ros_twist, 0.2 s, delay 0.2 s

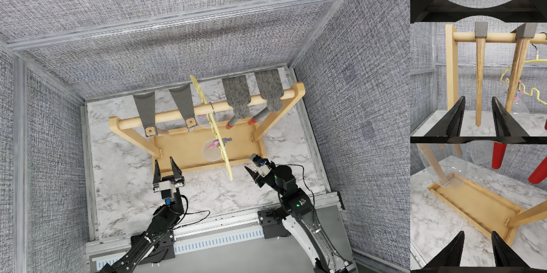R 246 -185 217, 67 47 -58, 57 -82 0, 47. L 294 137 407, 92 2 39, 2 -100 1, 47. Camera 179 16 1168, 22 -4 -97, -18 -98 0

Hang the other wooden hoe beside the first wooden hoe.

right_twist: {linear: {x: 0.000, y: 0.000, z: 0.000}, angular: {x: 0.00, y: 0.00, z: 0.00}}
right_gripper: {position: 0.048}
left_twist: {linear: {x: 0.001, y: 0.000, z: 0.003}, angular: {x: 0.01, y: 0.01, z: 0.00}}
left_gripper: {position: 0.048}
